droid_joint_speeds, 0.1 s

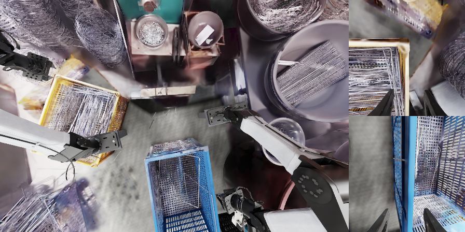R joints 171 117 69 -28 14 -9, -392 -204 -19, -18 28 -94, 6 96 27, 49. L joints 22 130 76 -28 -1 -38, 385 469 -77, 13 7 -99, 86 -50 8, 43. Camera 55 1 554, -2 -10 -99, -22 -97 10

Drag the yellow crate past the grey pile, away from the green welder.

[0.00, 0.00, 0.00, 0.00, 0.00, 0.00, 0.47, -0.04, 0.15, 0.19, -0.07, -0.02, -0.04, 0.54]
